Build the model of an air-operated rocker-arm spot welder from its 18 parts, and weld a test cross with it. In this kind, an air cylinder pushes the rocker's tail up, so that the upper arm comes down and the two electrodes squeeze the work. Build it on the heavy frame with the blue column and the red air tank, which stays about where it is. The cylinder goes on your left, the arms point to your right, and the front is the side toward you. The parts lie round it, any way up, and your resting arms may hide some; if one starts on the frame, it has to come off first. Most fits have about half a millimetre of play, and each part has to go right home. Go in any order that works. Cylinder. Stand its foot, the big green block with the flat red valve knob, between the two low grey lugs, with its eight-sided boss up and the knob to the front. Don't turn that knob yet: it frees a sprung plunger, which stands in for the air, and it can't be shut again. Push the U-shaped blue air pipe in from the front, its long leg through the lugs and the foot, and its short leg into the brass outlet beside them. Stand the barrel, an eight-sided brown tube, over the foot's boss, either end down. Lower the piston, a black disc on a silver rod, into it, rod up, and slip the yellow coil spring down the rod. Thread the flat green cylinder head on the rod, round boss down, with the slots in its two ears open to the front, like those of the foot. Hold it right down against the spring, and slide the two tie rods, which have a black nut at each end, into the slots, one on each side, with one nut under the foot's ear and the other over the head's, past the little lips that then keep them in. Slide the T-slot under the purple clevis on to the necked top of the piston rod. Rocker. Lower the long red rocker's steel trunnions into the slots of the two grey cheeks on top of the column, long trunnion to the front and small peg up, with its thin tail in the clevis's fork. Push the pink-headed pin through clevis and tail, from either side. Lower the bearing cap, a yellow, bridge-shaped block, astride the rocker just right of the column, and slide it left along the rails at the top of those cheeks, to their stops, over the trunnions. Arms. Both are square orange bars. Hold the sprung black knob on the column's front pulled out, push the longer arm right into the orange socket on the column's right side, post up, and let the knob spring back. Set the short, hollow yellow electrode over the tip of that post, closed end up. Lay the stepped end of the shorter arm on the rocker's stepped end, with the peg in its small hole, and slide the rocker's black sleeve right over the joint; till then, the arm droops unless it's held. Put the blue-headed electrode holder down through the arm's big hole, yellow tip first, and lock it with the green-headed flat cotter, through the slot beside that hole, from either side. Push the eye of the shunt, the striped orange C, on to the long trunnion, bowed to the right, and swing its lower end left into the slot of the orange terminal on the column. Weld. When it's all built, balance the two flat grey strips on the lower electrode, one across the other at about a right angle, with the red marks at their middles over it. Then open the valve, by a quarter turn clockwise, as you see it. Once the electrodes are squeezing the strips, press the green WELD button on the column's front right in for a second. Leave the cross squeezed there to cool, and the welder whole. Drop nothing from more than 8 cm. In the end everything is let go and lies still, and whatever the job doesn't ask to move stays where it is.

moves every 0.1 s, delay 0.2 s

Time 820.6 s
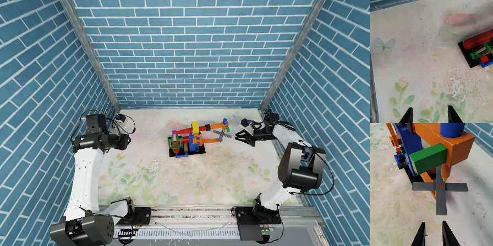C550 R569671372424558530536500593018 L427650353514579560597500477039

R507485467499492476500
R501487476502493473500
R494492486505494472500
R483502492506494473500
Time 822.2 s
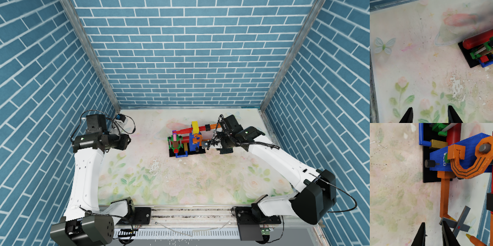C550 R536666355471586541488454588018 L427650353514579560597500477039

R484475503522506503500
R483475501521506505500
R480473500521505506500
R473477506522507507500
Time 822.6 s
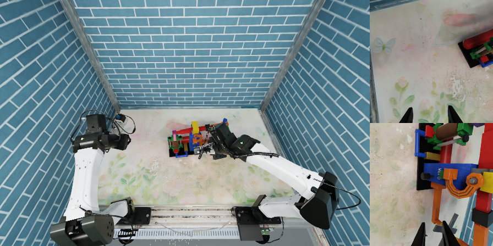C550 R527662351471580553483442579018 L427650353514579560597500477039

R467482513522508508500
R466486518521509509500
R467496525519510508500
R468502529518511507500
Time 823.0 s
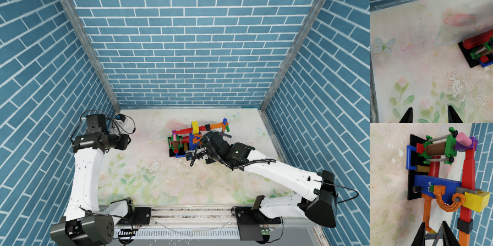C550 R517659348467571563483430569018 L427650353514579560597500477039

R469503530518512507500
R468506527518512508500
R469506525519513509500
R472505523518513509500
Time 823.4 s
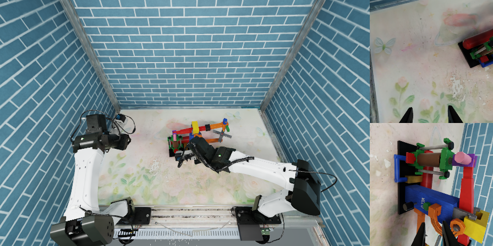C550 R506666353470564571485423562018 L427650353514579560597500477039

R474508520518514510500
R476509517519514510500
R477509514518514511500
R481513510517513510500
